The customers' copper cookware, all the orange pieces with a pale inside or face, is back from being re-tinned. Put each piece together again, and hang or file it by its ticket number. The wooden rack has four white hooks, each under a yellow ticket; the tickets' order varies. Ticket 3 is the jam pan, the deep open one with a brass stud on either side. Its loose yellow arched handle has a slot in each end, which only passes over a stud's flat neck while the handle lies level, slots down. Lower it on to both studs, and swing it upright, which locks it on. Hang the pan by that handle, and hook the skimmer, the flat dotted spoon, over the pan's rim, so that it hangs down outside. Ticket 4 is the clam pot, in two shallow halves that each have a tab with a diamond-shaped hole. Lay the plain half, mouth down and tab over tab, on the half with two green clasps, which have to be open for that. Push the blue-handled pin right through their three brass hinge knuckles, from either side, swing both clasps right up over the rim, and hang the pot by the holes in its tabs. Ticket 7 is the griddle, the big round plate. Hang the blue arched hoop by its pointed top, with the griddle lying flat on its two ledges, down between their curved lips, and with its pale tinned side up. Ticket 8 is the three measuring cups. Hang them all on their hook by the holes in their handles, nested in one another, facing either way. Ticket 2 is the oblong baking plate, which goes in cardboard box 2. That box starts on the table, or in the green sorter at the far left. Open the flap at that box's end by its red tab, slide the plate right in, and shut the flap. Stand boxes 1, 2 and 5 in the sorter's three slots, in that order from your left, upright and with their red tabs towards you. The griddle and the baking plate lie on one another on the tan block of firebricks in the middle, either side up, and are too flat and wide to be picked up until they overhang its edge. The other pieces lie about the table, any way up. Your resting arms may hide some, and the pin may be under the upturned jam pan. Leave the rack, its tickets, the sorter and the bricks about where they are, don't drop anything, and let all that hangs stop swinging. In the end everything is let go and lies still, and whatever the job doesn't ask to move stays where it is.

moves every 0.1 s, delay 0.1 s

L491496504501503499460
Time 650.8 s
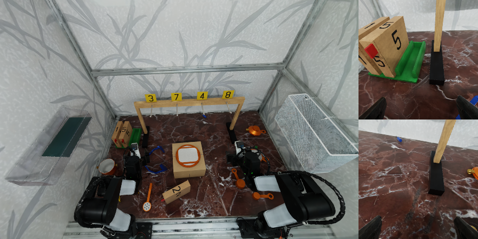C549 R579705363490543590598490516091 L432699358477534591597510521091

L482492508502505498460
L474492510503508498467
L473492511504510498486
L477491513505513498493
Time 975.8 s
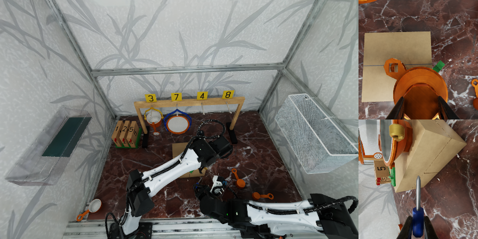C549 R514691306451555568544583465012 L523669336497586550600499507042

R494481504504503506490
R495483503503502506490
R497489503502501504490
R499494501
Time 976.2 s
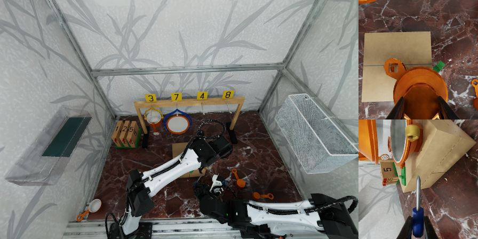C549 R513687307450551570540586467012 L523669336497586550600499507042

R500496500
R500497500
R500498500
hold
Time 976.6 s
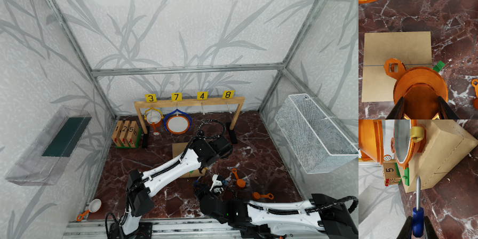C549 R513686307450550571538586467012 L523669336497586550600499507042

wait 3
L500504500499500501490
L500507500498500501490
L500509499497499501490
L500512499496499501490
L499511500496499501490
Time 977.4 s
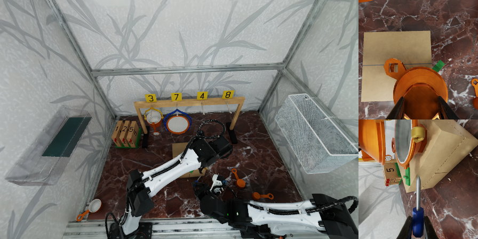C549 R513686307449549571538586467012 L523670335497587549600500507042

L499509500497499501490
L498506501
L498505502
L498505502
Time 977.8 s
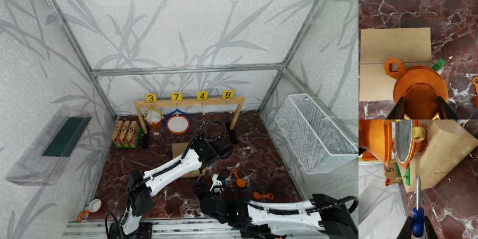C549 R513686307449549571538586467012 L523671335497588548600500506042

L498505502
L498504502
L499502501
hold
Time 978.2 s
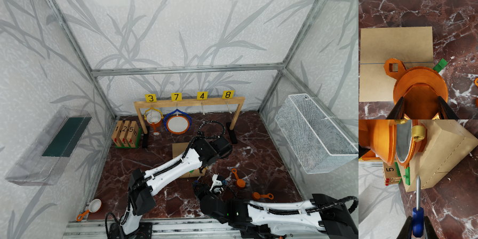C549 R512686307449550570539586467012 L523672336496588547600501507042

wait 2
L500503500
L500506500
L500506500
L502505501
L503504502
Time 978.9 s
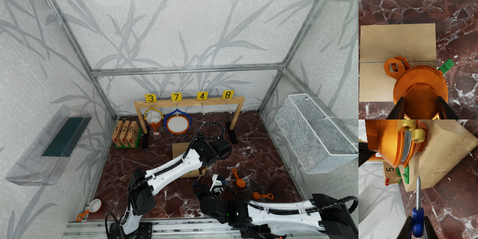C549 R512686307449550570539586467012 L522675335494589546600503508042

L503503502
L503503502
L503503502
L502502501
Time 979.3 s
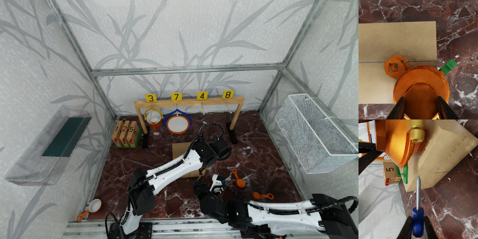C549 R512686307449550570539586467012 L522677335494589546600502508042

L501502501
L502502501
L502501501
L502502501
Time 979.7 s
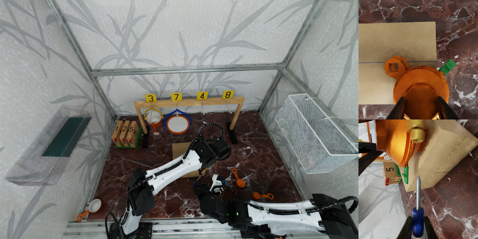C549 R512686307449550570539586467012 L522677335495588546600502508042

L502502501
L502502501
L502501501
L502501501
hold
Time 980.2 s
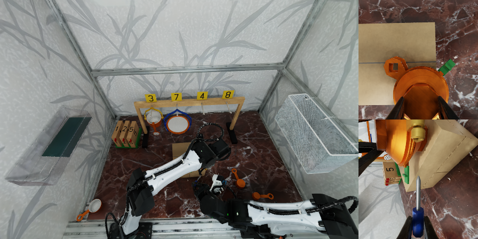C549 R512686307449550570539586467012 L522677335496588547600501508042

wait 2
L500496500
L500490500
L500485500
L500479500
L499475500
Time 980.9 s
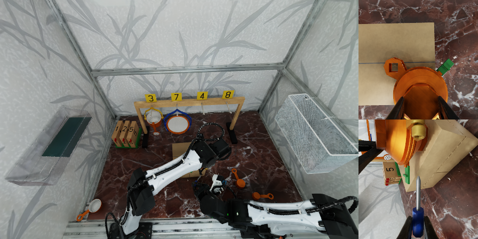C549 R512686307449550570539586467012 L523676336496588546600501508042

L497472499
L496478498
L494486498
L494492497
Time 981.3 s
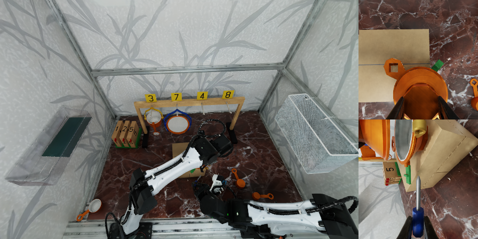C549 R512686307449550570539586467012 L524671336497588547600499508042

L495493498
L496492498
L496491498
L497491499
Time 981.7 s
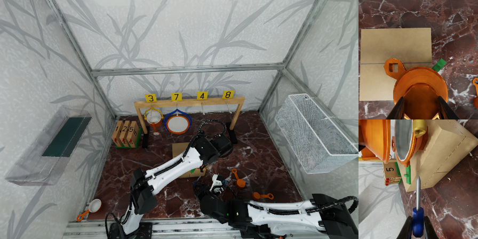C549 R512686307449550570539586467012 L523671336496589546600501508042

L498493499
L498496500
L499498500
L499498500
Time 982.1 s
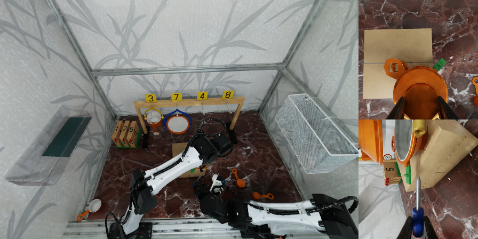C549 R512686307449550570539586467012 L523669335496589546600501508042

L500498501
hold
L500498500
L500498501
L500498501
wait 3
L500501500
L501504500501498500490
L502507500
L502510500500497499490
L503512499
L502512498
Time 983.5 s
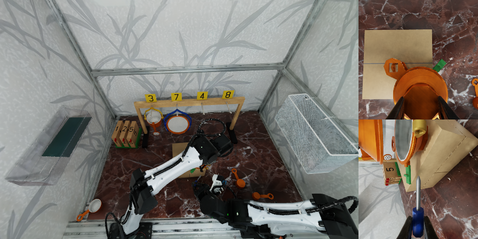C549 R512686307449550570539586467012 L523670336495588547600500509042

L502509498
L502507498
L502506498
L501506498
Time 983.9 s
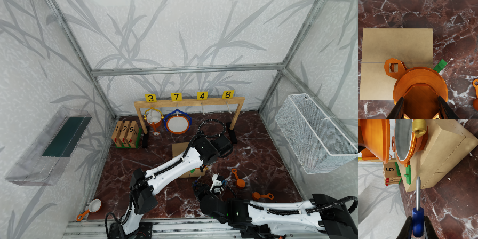C549 R512686307449550570539586467012 L523671336495588547600500510042

L501506498
L501505498
L501502499
hold
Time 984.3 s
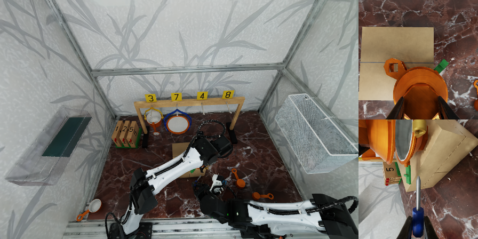C549 R512686307449550570539586467012 L523672336495588546599500511042

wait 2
L500494498501500501490
L501486498501501501490
L501489498
L501495499
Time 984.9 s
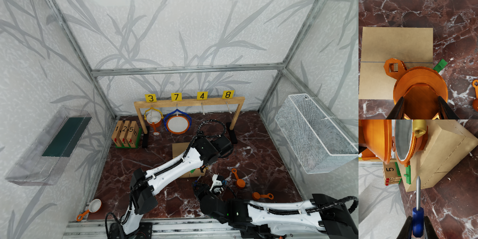C549 R512686307449550570539586467012 L524669336496588548599498511042

L498505499
L498510499
L499510499
L500507500
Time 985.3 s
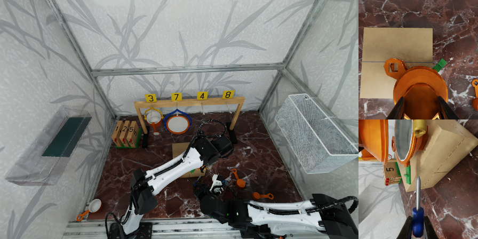C549 R512686307449550570539586467012 L523672335494588546599501511042

L501502501
L502498501
L501496501
L501496501
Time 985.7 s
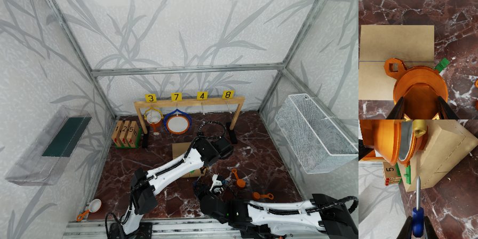C549 R512686307449550570539586467012 L523673335494588546599501511042

L500496500
L500496500
L500497500
L500497500
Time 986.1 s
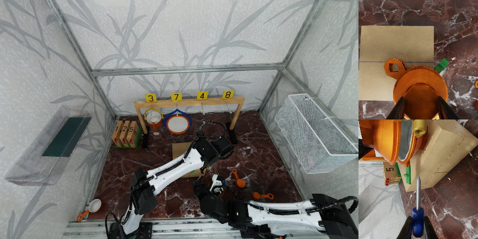C549 R512686307449550570539586467012 L523673335494588547599501511042

L500497500
L500497500
L500497500
L500497500
L500497500
L500497500
L500498500
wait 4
L500503500
L501506500
L500509500
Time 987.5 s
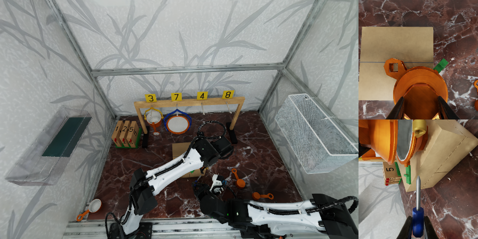C549 R512686307449550570539586467012 L523672336495588548599500510042

L499512499
L499514499
L500514500
L500511500
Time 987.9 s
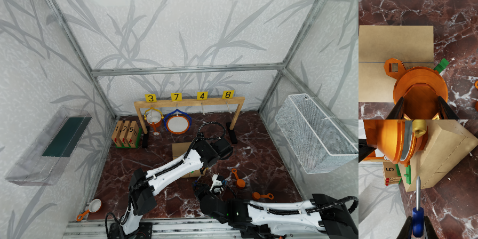C549 R512686307449550570539586467012 L523675336495588548599500510042

L499508500
L499505499
L499505499
L499505499
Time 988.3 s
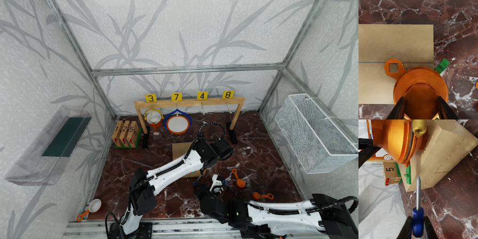C549 R512686307449550570539586467012 L524676336495588548599500510042

L498505499
L498505499
L499503499
hold
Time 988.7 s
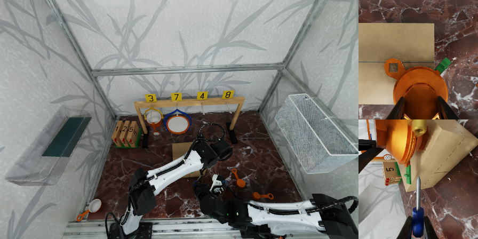C549 R512686307449550570539586467012 L523677335495588548599500510042

hold
R505500502500499500490
R509499504501498500490
R511500505501496500490
R507501504501496500490
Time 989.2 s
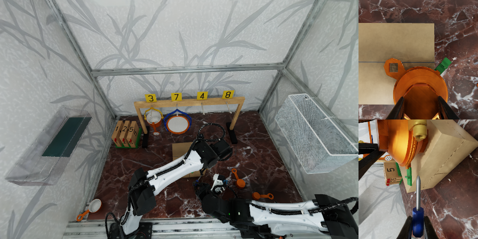C549 R515685308448549570538587468012 L523677335495588548599500510042

R504502503500496499490
R502502503500497499490
R504502505
R505502505
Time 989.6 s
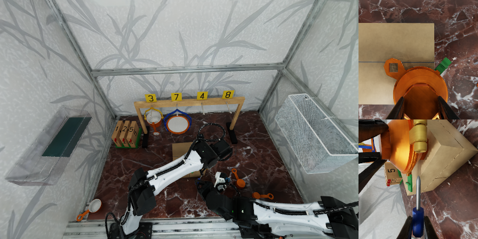C549 R516685310448549570538587468012 L523677335495588548599500510042

R505503505
R502502502
R500502500
R499502499
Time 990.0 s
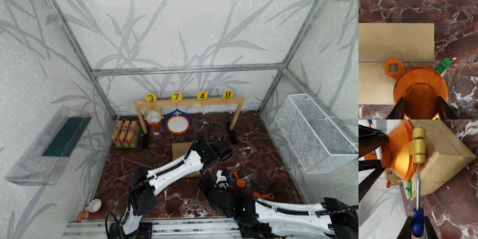C549 R518685311448549570538587468012 L523677335495588548599500510042

R499502499
hold
hold
hold
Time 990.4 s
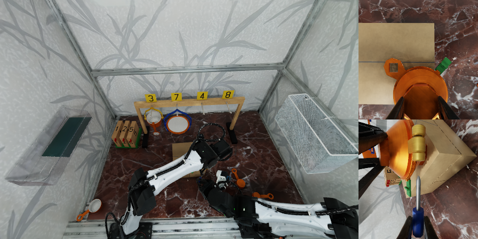C549 R518685311447549569539586469012 L523677335495588547599500510042

hold
hold
R502501503
R503501506
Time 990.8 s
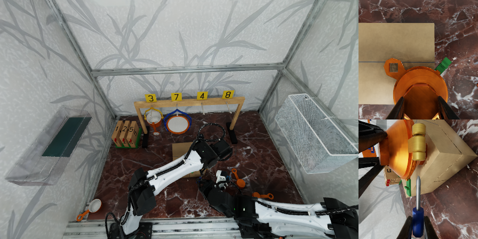C549 R518686311447549569539587469012 L523677335495588547599500510042

R504502507
R502501505
R501500502
hold
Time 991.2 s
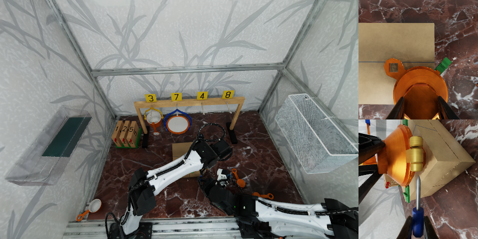C549 R519686314447549569539586468012 L523677335495588547599500510042

hold
hold
hold
hold
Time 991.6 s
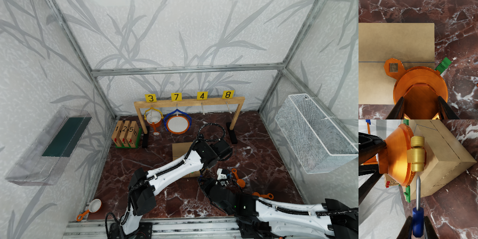C549 R519686313447549569539587469012 L523677335495588547599500510042

R496500496
R493500493500499500490
R491500491
R493500494
R497499500
R501497506
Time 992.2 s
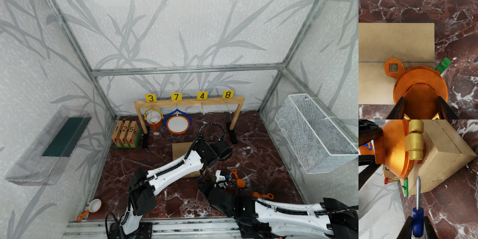C549 R517687311445550567541586470012 L523677335495588547599500510042

R503496508
R504497509
R504497508
R501497504
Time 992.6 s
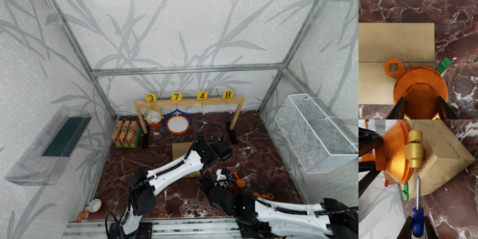C549 R519686314447549569540586469012 L523677335495588547599500510042

R500498501
hold
hold
hold
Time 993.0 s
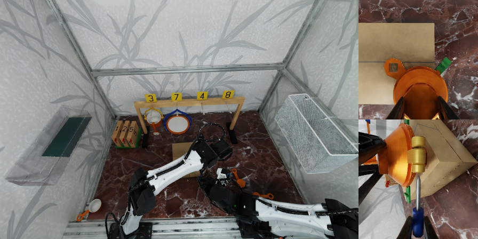C549 R519686314446549568540586469012 L523677335495588547599500510042

R501500502
R503500503
R504500505
R504499505500499500490
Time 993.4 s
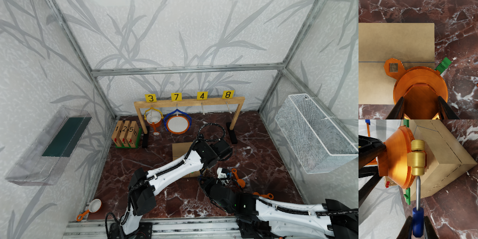C549 R519686315446549568539586469012 L523677335495588548599500510042

R504499505
R505500506500499500490
R505500505
R504500505
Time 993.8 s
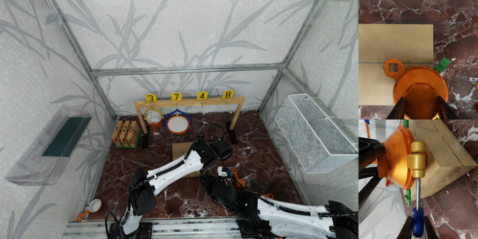C549 R520686315444549566539587469012 L524676336496587548599499511042

R503500504 L498501499
R503500504 L498501499
R504500504 L498501499
R504500504 L498501499
R503500504 L499501499
R503500504 L498501499
R503500504 L498501499
R503500503 L498502499
R503500503 L498502498
R503500503 L498502498
R503500503 L498502498
R502500503 L498502498
R502500502 L498502498
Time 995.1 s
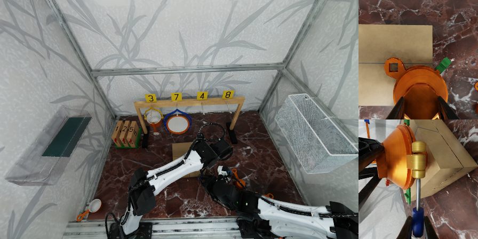C549 R520686316444549566540587469012 L524676336496587549599498511042

R502500502 L498502498
R502500502 L498502498
R502500502 L498502498
R502500502 L498502498
R502500502 L498502498
R502500502 L498502498
R502500502 L498502498
R502500502 L498501498
R502500501 L498501498
R502500501 L498502498
R502500501 L498501498
R498500497 L498501498
R495500494 L498501498
R495500494 L498501498
R493499492 L497501499
R492498490 L497500500
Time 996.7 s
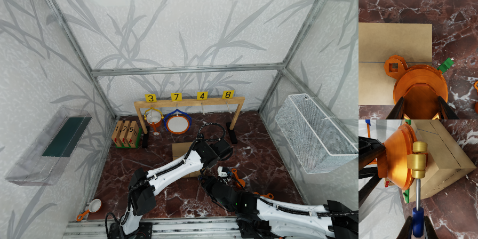C549 R520687315446549568541586470012 L524676336497588548599498511042

R490498489498499502490 L497500500
R489498488497498502490 L498500501
R487498487497497502490
R485500484496496503490 L502499502
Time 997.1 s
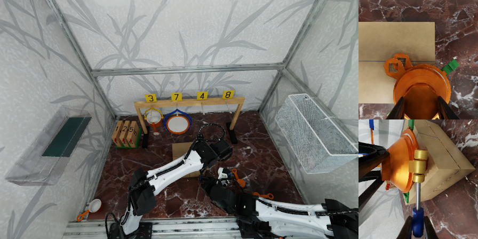C549 R521686316451547573540587471012 L523677335494588547599501510042

R483500482495493503490 L503499503
R483500482494492504490 L503500504
R483500483494491504490 L503499504502499498490
R483500483494491503490 L503499504
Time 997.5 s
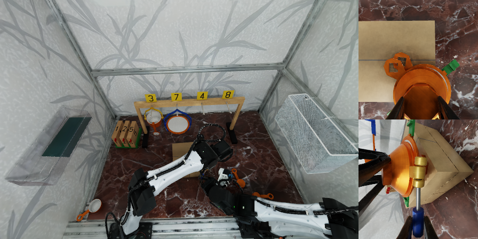C549 R521686316452547574539587470012 L523677334494588547600501510042

R483500483494491503490 L503500504
R484500483494490503490 L503499503
R485500484495490503490 L503499504
R486500486495491503490 L503500503
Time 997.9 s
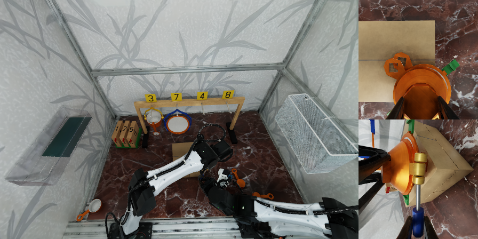C549 R520686315452548573540587470012 L523677334494588547600501510042

R488500489496492503490 L503500503
R490499492496494503490 L503500503
R493500494497495502490 L503499503
R495499496498497502490 L503499503
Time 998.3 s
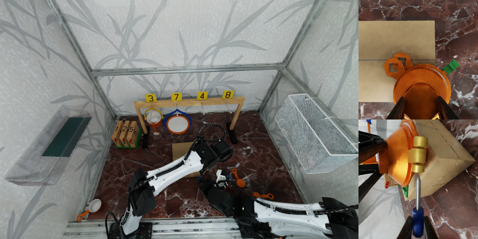C549 R518686312447549569540586469012 L523677334495588547600501510042

R497499498 L503500503
L502500503
L502500503
L502500502
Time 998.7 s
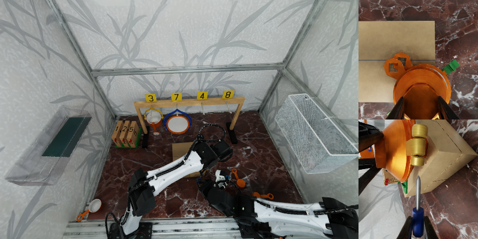C549 R517686311446550567540586468012 L523677334495588547600501510042

L502500502
L502500502
L501500502
hold
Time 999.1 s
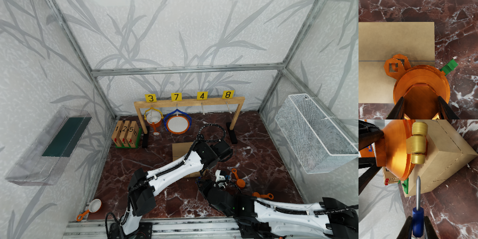C549 R517686311446550567540586468012 L523677335495588548600501510042

hold
R501499504501503501490
R501499507500506501490
R501499510500509502490
R501501509500509501490
R503505507500507499490
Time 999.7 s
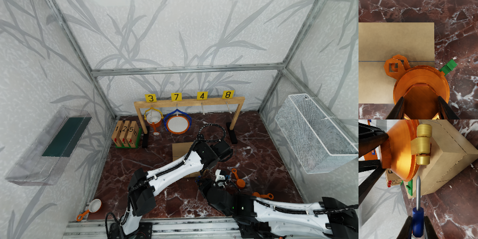C549 R516685313448549570536587466012 L523677335495588548600501510042

R504505504500504499490
R503504503500503499490
R502504503
R502504503
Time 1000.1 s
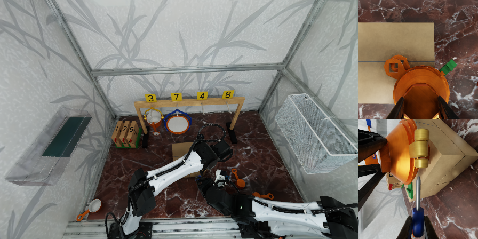C549 R517685314449548571534587465012 L523677335495588548599500510042

R502504502
R501503501
R501502501
hold
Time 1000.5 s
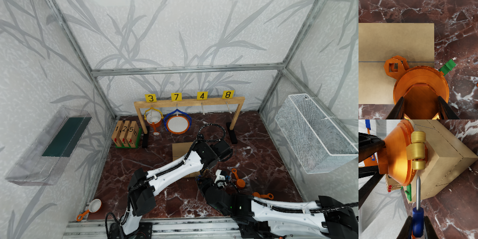C549 R517686314451549572535587465012 L523677335495588548599500510042

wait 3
R503500503
R505501505
R505501504
R505501504500499498490
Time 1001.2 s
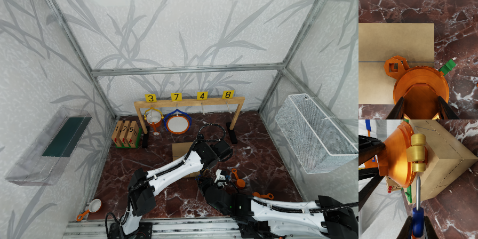C549 R517686315452548573534587464012 L523677335495588548599500510042

R506501503500497498490
R507501503500497498490
R508501503499497498490
R507502502500497498490
